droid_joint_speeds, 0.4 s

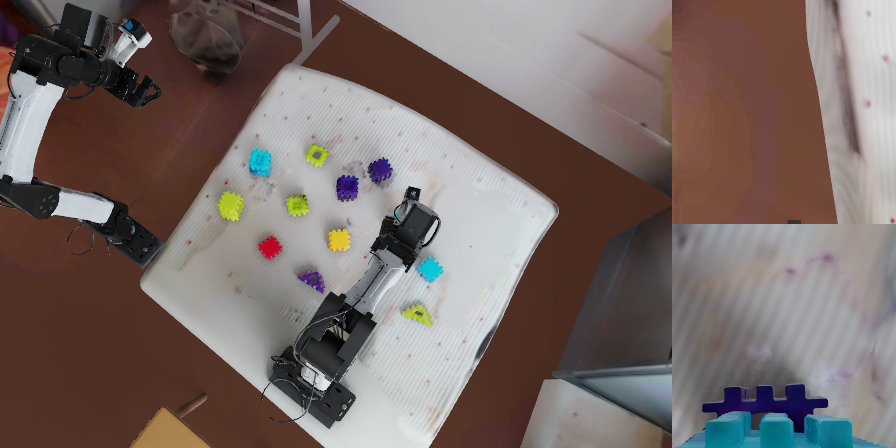R joints 2 99 61 -21 -11 -17, 417 -265 82, 51 21 -84, 36 -93 -1, 49. L joints 12 76 97 -83 6 11, 274 352 315, 48 0 -87, -1 -100 0, 95. Camera 30 -353 1234, 25 18 -95, 60 -80 0

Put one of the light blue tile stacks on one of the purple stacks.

[0.00, 0.04, -0.05, 0.10, 0.00, 0.00, 0.66, 0.00, 0.00, 0.00, 0.00, 0.00, 0.00, 0.00]
